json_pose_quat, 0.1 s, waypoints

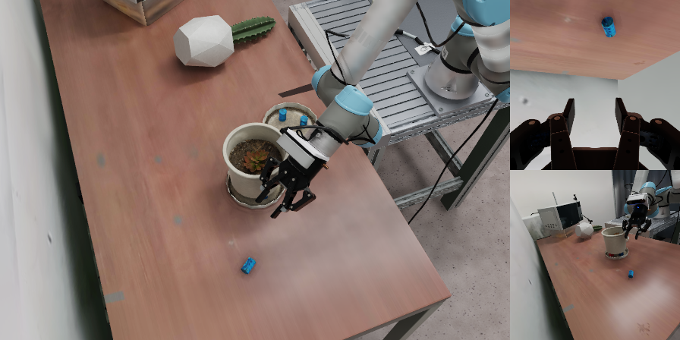R 677 245 176, 77 28 -58, -33 94 1, 49. Camera 895 734 1153, -19 -51 -84, -93 36 0
{"arm": {"position": [0.677, 0.245, 0.176], "rotation": [0.453, -0.147, 0.875, 0.081], "gripper": 0.049}}

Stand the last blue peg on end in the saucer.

{"arm": {"position": [0.701, 0.264, 0.121], "rotation": [0.451, -0.144, 0.877, 0.080], "gripper": 0.050}}
